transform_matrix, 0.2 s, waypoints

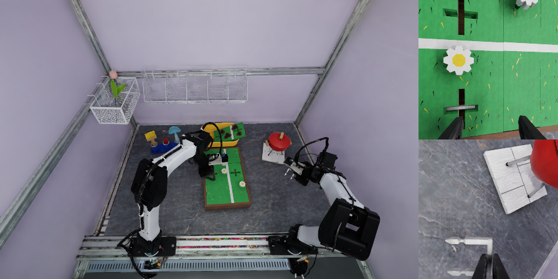R 313 -374 96, 59 19 -79, 70 -60 38, 5. L 295 40 106, -16 -43 -89, -98 -5 20, 55. Camera -118 54 877, 64 0 -77, -1 -100 -1
right matrix: 0.397 0.705 0.588 0.313 0.779 -0.598 0.191 -0.374 0.486 0.382 -0.786 0.096; gripper: 0.005
left matrix: 0.134 -0.979 -0.156 0.295 -0.899 -0.055 -0.434 0.040 0.416 0.198 -0.887 0.106; gripper: 0.055

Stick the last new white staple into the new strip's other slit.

right matrix: 0.128 0.751 0.648 0.336 0.837 -0.432 0.336 -0.326 0.532 0.499 -0.684 0.122; gripper: 0.000
left matrix: 0.121 -0.985 -0.123 0.296 -0.893 -0.054 -0.447 0.040 0.433 0.164 -0.886 0.123; gripper: 0.056
